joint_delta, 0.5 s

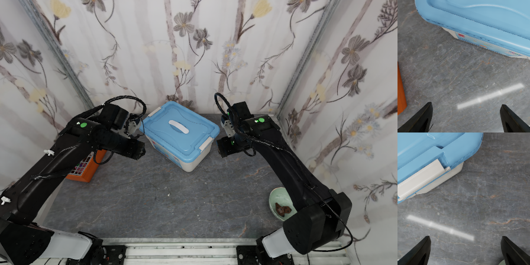R joints 19 90 89 -67 0 -1, 339 -189 223, 36 13 -93, 34 -94 0, 84. L joints -21 86 88 -67 0 0, 324 187 236, 39 -14 -91, -34 -94 -1, 82. Camera -57 -60 803, 63 -1 -77, 0 -100 1

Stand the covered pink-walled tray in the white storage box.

R498467488506504506501 L500500500500500500501
